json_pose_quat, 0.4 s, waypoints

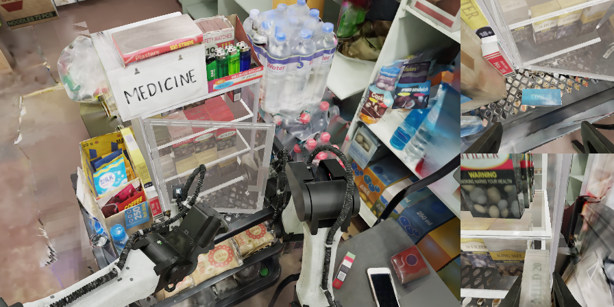R 425 -248 77, 97 20 -16, 20 -98 -1, 28. L 264 -26 132, 71 -12 -70, -18 -98 -1, 80. Camera -127 -4 855, 60 -20 -77, -30 -95 1
{"right": {"position": [0.425, -0.248, 0.077], "rotation": [0.068, -0.758, -0.073, -0.644], "gripper": 0.028}, "left": {"position": [0.264, -0.026, 0.132], "rotation": [0.030, 0.917, -0.087, 0.388], "gripper": 0.080}}

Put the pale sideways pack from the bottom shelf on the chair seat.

{"right": {"position": [0.424, -0.248, 0.078], "rotation": [0.069, -0.758, -0.074, -0.645], "gripper": 0.017}}
